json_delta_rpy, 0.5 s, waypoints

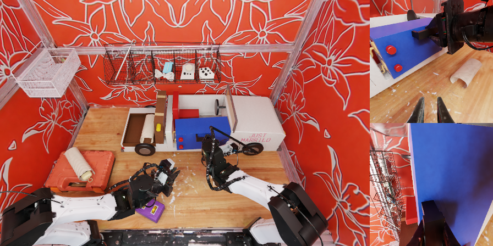R 373 -147 179, 96 5 -29, -29 -2 -96, 21. L 225 -10 159, 70 -67 -26, -69 -72 0, 17. Camera -127 -54 874, 65 1 -76, 0 -100 -1

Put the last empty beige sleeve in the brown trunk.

{"right": {"position": {"x": 1.9, "y": -1.8, "z": 9.0}, "rotation": {"roll": 0.1, "pitch": -1.3, "yaw": -1.7}, "grip": 0.68}, "left": {"position": {"x": -2.6, "y": 1.0, "z": -7.4}, "rotation": {"roll": 0.7, "pitch": 0.6, "yaw": -0.6}, "grip": 0.17}}
